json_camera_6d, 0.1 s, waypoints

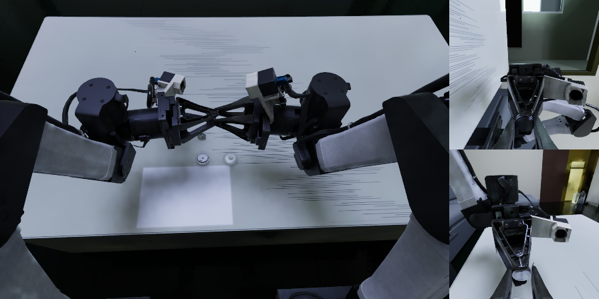R -9 -61 488, -100 -7 1, 7 -87 48, 19. L -26 -59 488, 99 -12 9, 3 -48 -88, 20. Camera 561, 3 -47 -88
{"right": {"position": [-0.009, -0.061, 0.488], "rotation": [0.020, -0.480, -0.877, 0.067, -0.874, 0.481], "gripper": 0.019}, "left": {"position": [-0.026, -0.059, 0.488], "rotation": [-0.149, -0.871, 0.468, 0.027, -0.477, -0.879], "gripper": 0.020}}

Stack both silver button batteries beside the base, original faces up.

{"right": {"position": [-0.009, -0.061, 0.489], "rotation": [0.014, -0.485, -0.874, 0.074, -0.871, 0.485], "gripper": 0.038}, "left": {"position": [-0.026, -0.058, 0.487], "rotation": [-0.156, -0.869, 0.469, 0.024, -0.478, -0.878], "gripper": 0.014}}
